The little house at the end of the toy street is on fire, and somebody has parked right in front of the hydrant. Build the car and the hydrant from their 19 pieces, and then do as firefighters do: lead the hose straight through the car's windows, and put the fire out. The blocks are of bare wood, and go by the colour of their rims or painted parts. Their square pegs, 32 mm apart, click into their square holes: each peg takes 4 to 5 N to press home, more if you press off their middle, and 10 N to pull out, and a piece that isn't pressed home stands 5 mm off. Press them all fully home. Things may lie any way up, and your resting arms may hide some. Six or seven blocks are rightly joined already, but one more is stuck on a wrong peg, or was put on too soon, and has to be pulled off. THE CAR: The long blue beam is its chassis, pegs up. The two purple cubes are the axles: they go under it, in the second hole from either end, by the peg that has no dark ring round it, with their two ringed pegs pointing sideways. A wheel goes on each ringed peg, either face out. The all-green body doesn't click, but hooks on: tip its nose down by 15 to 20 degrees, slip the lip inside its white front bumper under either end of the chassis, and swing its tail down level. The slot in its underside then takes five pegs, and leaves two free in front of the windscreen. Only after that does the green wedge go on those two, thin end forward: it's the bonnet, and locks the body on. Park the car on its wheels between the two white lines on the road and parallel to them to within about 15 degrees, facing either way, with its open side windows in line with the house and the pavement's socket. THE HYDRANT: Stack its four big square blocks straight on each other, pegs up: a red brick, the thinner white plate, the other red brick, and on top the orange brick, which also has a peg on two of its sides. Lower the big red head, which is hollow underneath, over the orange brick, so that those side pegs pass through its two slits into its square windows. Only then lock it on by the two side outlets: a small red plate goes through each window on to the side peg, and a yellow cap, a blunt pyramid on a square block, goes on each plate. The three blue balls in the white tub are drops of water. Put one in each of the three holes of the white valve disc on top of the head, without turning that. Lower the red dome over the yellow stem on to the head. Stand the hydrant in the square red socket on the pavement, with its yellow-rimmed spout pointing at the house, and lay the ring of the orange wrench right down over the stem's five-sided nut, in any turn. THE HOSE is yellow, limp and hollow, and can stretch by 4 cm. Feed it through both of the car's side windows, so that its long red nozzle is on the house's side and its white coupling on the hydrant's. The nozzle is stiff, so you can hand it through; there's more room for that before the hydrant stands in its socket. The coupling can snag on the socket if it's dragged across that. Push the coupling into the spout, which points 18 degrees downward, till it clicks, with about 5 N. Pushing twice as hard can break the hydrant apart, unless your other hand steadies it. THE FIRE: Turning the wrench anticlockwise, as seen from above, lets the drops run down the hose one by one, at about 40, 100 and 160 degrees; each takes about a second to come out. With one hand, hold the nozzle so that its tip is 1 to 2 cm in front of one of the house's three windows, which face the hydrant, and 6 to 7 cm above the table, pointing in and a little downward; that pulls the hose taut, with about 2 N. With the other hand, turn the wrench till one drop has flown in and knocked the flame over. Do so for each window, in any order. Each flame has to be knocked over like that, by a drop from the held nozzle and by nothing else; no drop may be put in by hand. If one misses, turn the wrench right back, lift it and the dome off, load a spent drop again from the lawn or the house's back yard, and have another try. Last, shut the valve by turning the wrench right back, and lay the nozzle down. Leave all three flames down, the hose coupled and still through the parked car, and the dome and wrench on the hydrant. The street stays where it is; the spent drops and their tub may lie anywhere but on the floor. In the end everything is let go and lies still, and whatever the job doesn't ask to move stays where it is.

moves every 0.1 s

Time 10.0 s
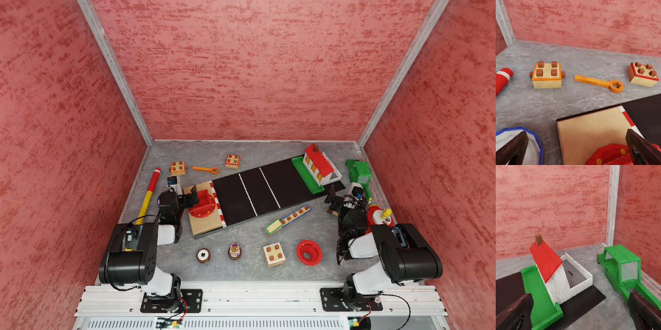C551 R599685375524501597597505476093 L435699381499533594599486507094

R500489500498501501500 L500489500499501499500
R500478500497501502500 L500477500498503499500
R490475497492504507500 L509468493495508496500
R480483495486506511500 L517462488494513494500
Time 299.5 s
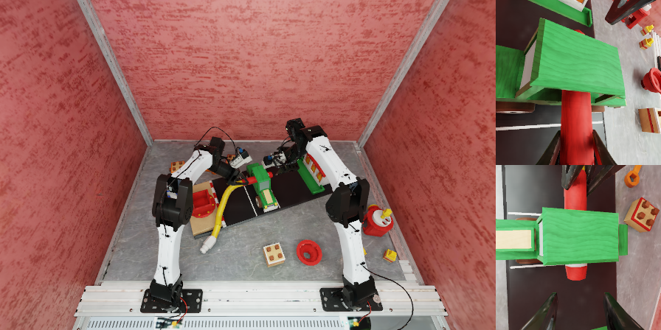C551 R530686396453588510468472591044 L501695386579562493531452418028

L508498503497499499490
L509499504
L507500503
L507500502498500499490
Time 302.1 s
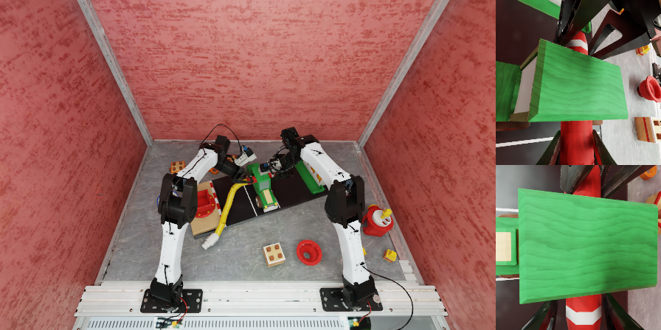C551 R527698397453588509467473591044 L506695388580560491530448420028

R495495499
R495495498
R496495498
R496495498
R496495498
R496495498
R496495498
R496495498
R496495498
R496495498
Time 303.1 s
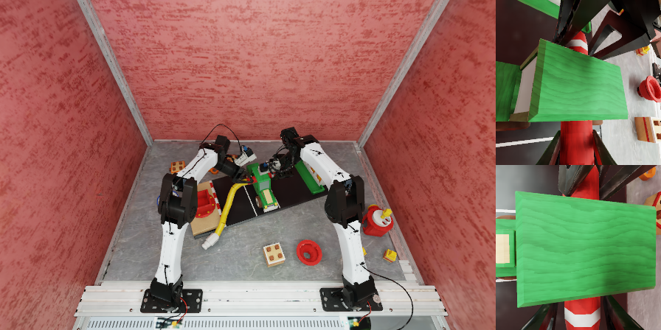C551 R526698397453588509467473591044 L506695388580560491530448420028

R497495498
R498495499
R500494500
R500494500
R500494500
R500494500
R500494500
R500494500
R500494500
R500494500
R500494500
R500495500
R500492499
R500490499
R500491499
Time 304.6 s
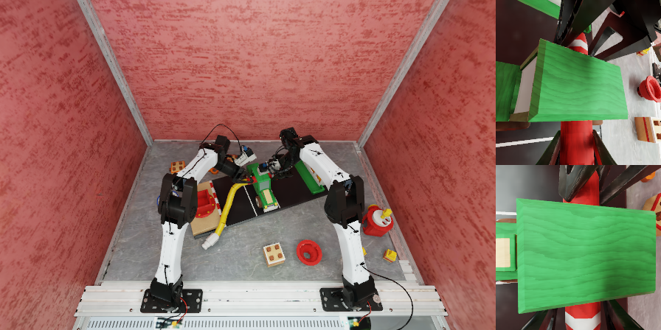C551 R526698397452587509468473591044 L506695388580560491530448420028

R500493500
R500494500
R500495500
R500495500
R500495500
R500495500
R500495500
R500495500
R500495500
R500495500
R500496500
R500496500
R500497500
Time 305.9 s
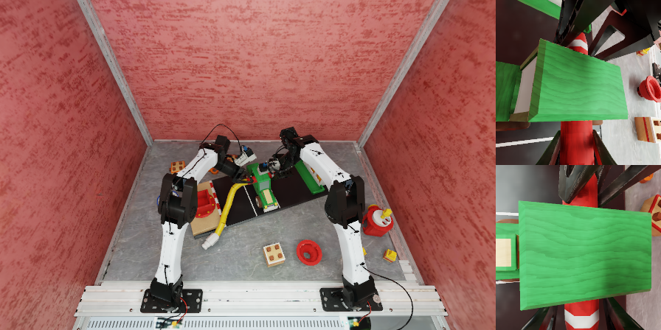C551 R526697397452587510468472590044 L506695388580560491530448420028

R500498500
R500498500
R500498500
R500498500
R500498500
R500498500
R500498500
R500498500
R500498500
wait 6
R500500500500500500460
R500499500500500500460
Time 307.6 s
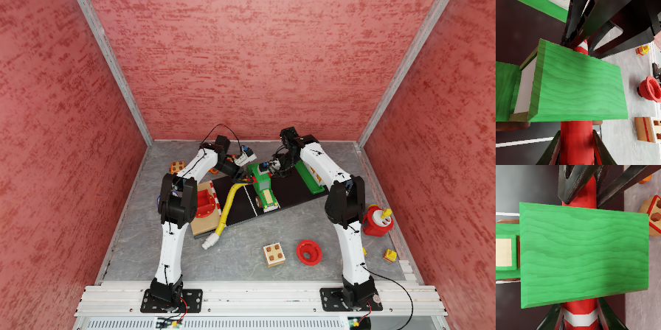C551 R526697397452587510468472590028 L506695388580560491530448420028

R500499500500500500473
R500499500500500500473
R500499501501500500473
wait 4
L500500500500500500517
L500500500500500500517
L500500500500500500516
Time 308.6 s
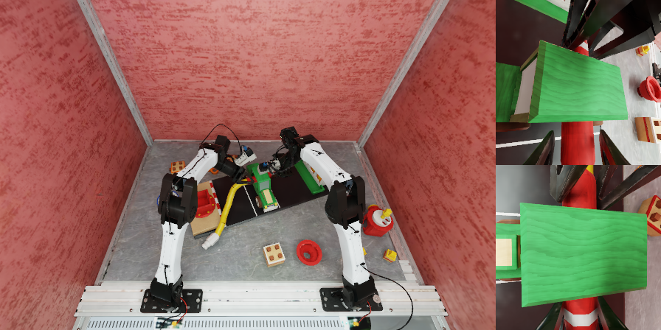C551 R526696397452587510468472590028 L506695388580560491530448420043

hold
R500502499
R500502500
R500502500
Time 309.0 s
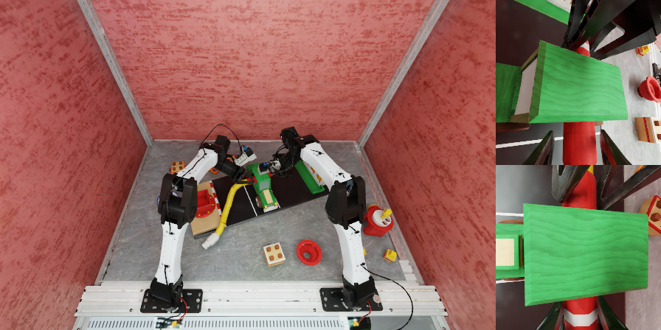C551 R526696396452587510468472590028 L506695388580560491530448420044

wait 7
R507501504 L498502500
R514501506 L496504500
R522502508 L495506500
R528502510 L495508500
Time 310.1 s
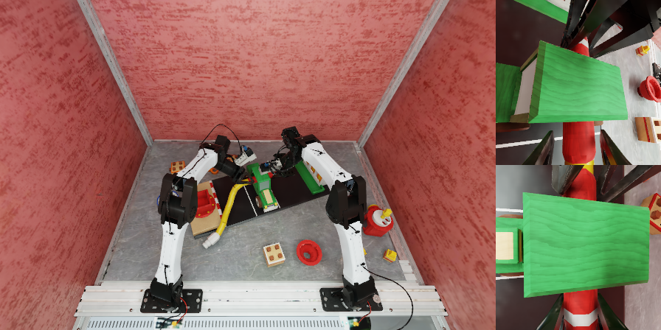C551 R528696397452587511467471590028 L506695388580560491530448420044

R533503511 L494509500
R532503510 L492511500
R529503509 L491513500
R525503508498498501490 L491514499
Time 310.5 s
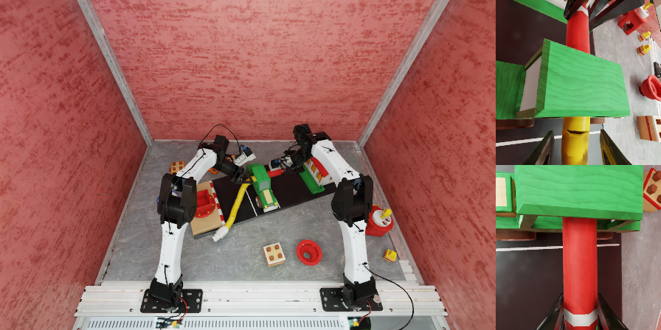C551 R538696401454588513469470590028 L505695388580560492530449419044

R516506504497497501490 L493514498
R514511503496497501490 L494514498
R513516503495498502490 L495514498
R515514505495498502490 L494514499
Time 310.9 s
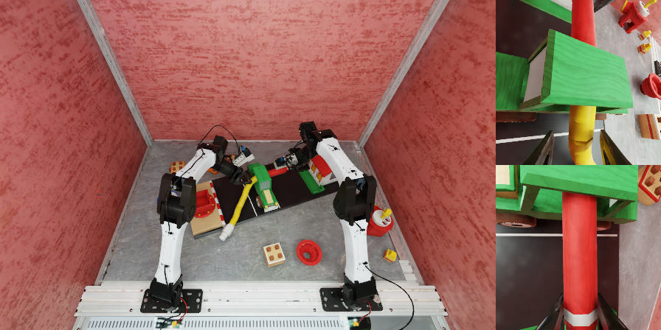C551 R543694403454588514467469589028 L504696388580560492530449419044

R513514504495499502490 L494514499
R510515503495499502490 L495513499
R508516500495498503490 L496513499
R507515501495498503490 L497513498
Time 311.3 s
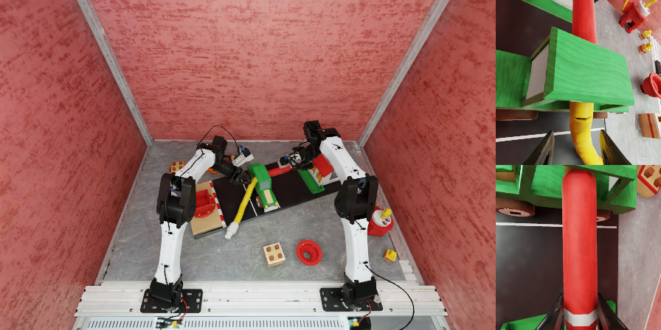C551 R547694405454588515467468589028 L503696389580560492530450419044

R508516502495499503490 L497513498
R509516502494499502490 L497513498
R508516502494499502490 L497513498
R506516501494499502490 L497513498
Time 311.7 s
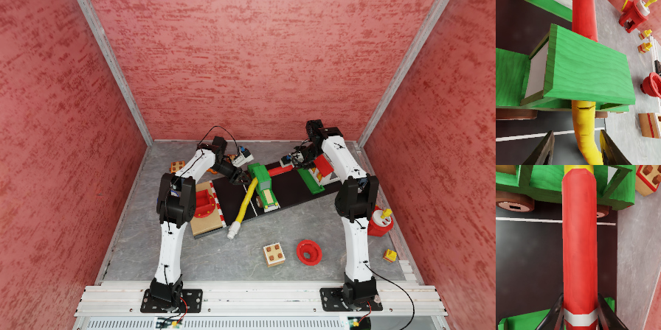C551 R549693406454587515467468589028 L503696388580560492530449419044

R504517499494499502490 L497511499
R503517499494499502490 L498508501
R502517499495499502490 L499507501
R502517499495499502490 L499507501
R502517499495499502490 L499507501
R502517499495499502490 L499507501
R502517499495499502490 L499507501
R502517499495500502490 L499507501
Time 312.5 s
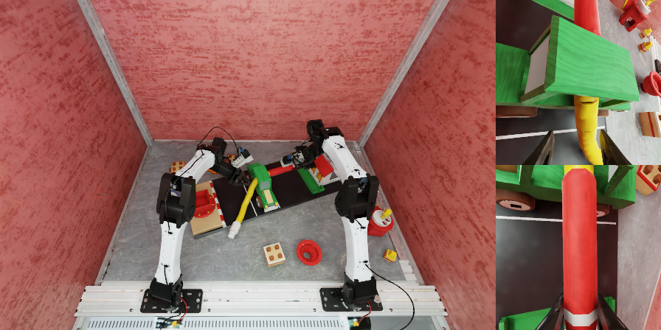C551 R550693406454587514467468589028 L503697388580560491530449419044

R502517499495500502490 L499506501
R502517499495500501490 L499504500
R501516499495500501490 L500504500
R501516499495500501490 L500504500
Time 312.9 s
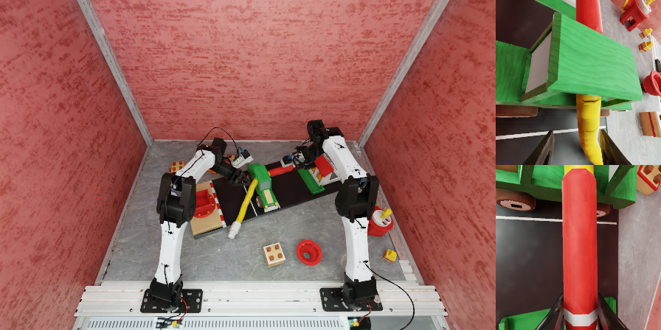C551 R550694406453587514467468589028 L502698388580560491530448420044

R501516500495500501490 L499504500
R501515500495499501490 L499504500
R502514500496499501490 L499504500
R502512499496500501490 L499504500
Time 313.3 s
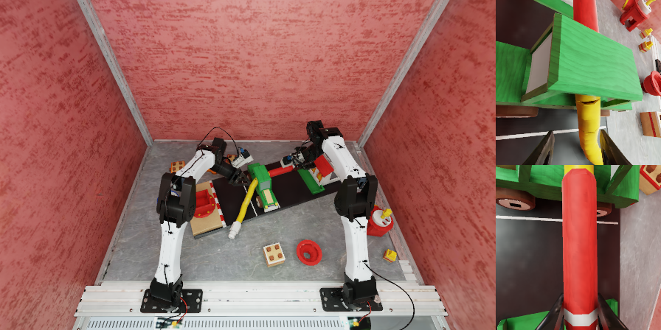C551 R550695406453587513467469589028 L502698388580560491530449419044

R502511498496500501490 L499504500
R502511499496500501490 L500504500
R501511498496500501490 L500504500
R502511498496500501490 L500503500
R502511498496500501490
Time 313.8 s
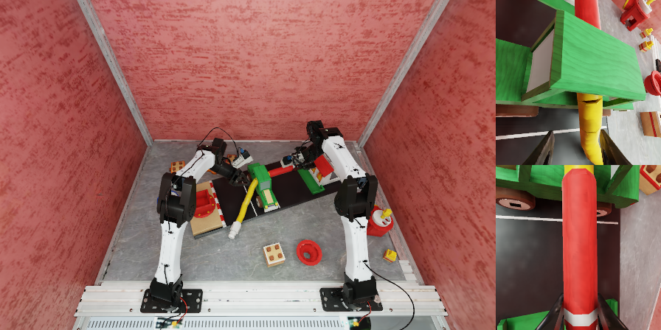C551 R550695406453587513467469589028 L502699388580560491530448420044

R502511499496500501490
R502511498496500501490
R502511498496500501490
R504517501498501500509
R507524503499502498500
R510529506501504497500
R512524509503505495500
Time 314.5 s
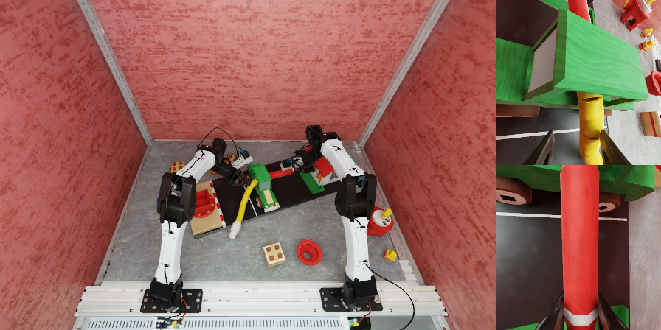C551 R550702406453587512468471590028 L502699388580560491530448420044

R514521511505505493500
R516518513507505492500
R517519514508506491500
R518519514507506491500
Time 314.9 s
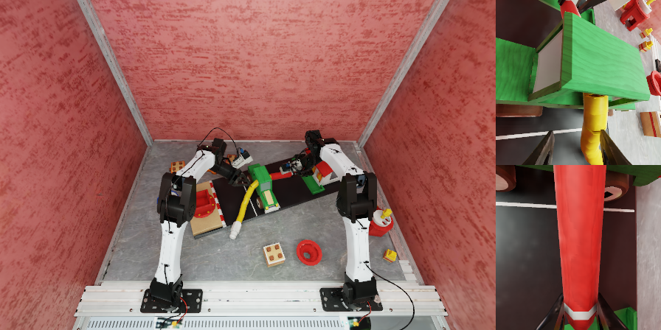C551 R551707407454588515470468590028 L502699388580560491530448420044

R517515513506506491500
R517514512505505492500
R517513510505505492500
R517512509504505492500
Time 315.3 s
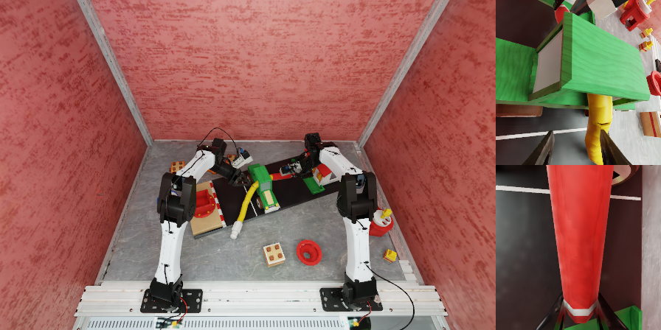C551 R553712409457588520471466590028 L502699388580560491530448420044

R517510509504505492500
R516510509504505492500
R516510508503505493500
R516510507503505493500
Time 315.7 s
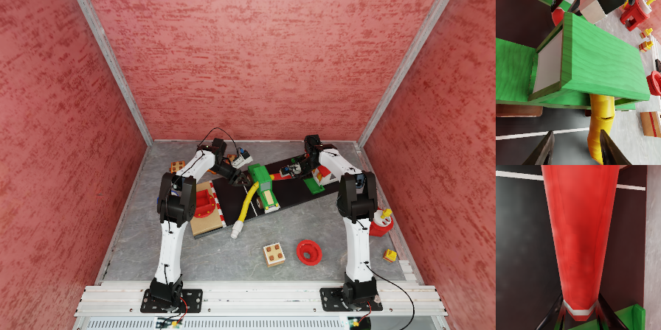C551 R554715410460589523473464589028 L502699388580560491530448420044

R515507506503504493500
R515505505502504493500
R514503504501503494500
R513502503501503494500
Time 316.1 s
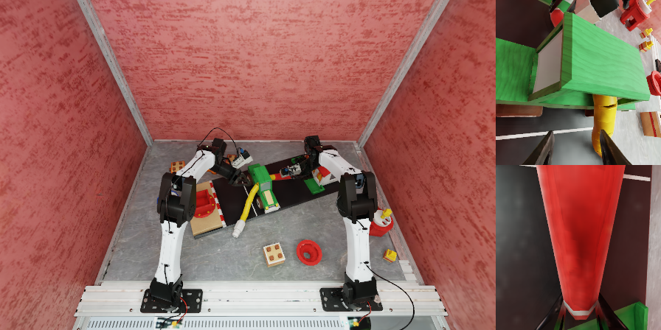C551 R555716411462589525473464589028 L502699388580560491530448420044

R512502503501503495500
R511501503501503496500
R510501503501502496500
R510501502501502496500
R510501502501502496500
R510501502501502496500
R510501502501502496500
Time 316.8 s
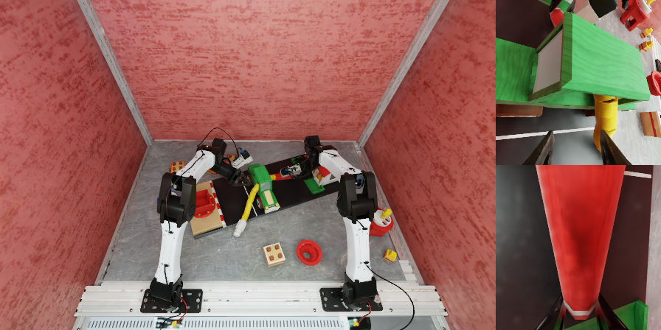C551 R555716411463589525473464589028 L502699388580560491530448420044

R510501502501502496500
R509501502501502497500
R506500502
R504499501
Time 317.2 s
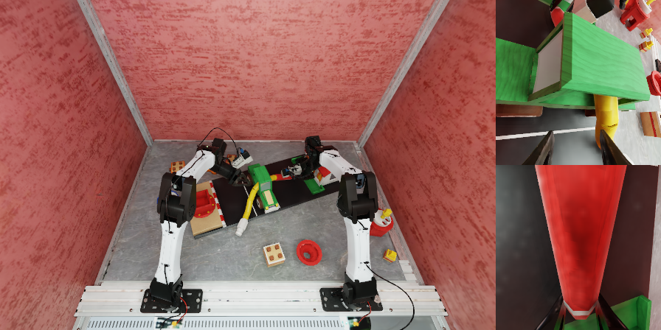C551 R557717411466590526473464589028 L502699388580560491530448420044

R502498501
R502498501
R501498501
R501498501
R501498501
R501498501
R501498501
R501498501
R501498501
R501498501
R501498501500500500517
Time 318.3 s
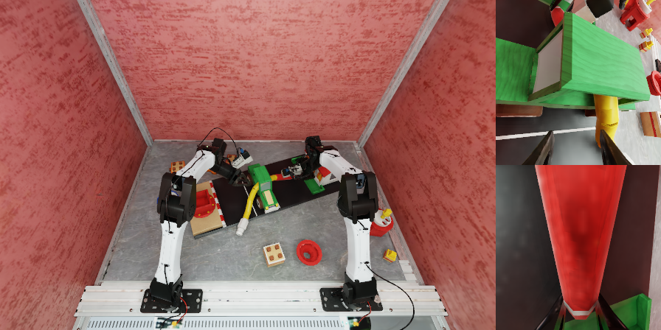C551 R558717412466590526473464590031 L502699388580560491530448420044

R500498501500500500517
R499498500500500500509
R495498500
R494498499
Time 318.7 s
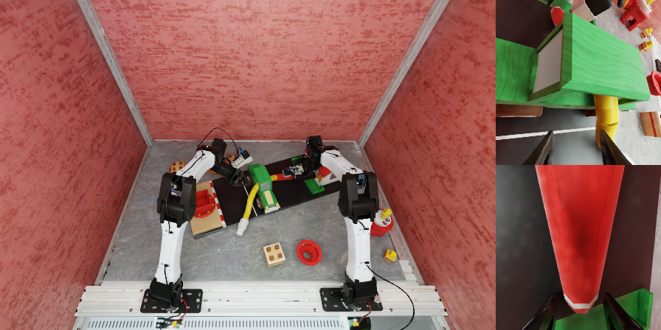C551 R560717412468591527474464590044 L502699388580560491530448420044

R493498499
R493498499
R493498499
R493497499
R493498499
R495498499
R495498500
R496498500
R495498500
R495497500
R495498499
R495498499
R495498500
R495498500
R495498499
R495498499
R495498500
R495498500
R495498500
R495498500
R495498500
R496498500
R497498499
R497500499
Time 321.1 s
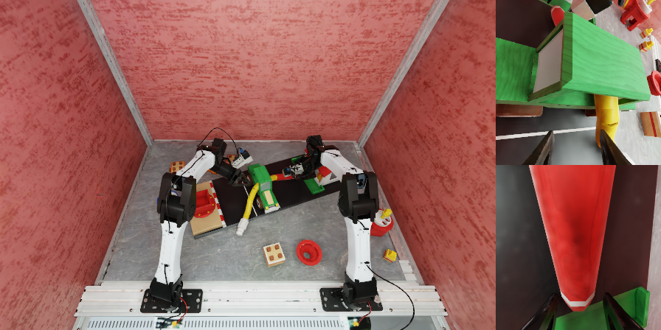C551 R560716412468591528474464589044 L502699388580560491530448420044

R497500499
R497500499
R501488495 L489492501
R505476492 L479485502
R508465484498501503500 L474481503501495503500
R509457478497502504500 L474479504503491505500
